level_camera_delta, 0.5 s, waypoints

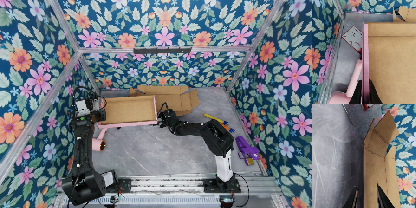R -9 833 526, -60 48 64, 2 -79 61, 31. L -337 669 449, -6 72 69, 100 1 9, 10. Camera 910, -1 79 61, 100 2 0

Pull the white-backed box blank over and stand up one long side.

R494505505502498502501 L501500499500499500490
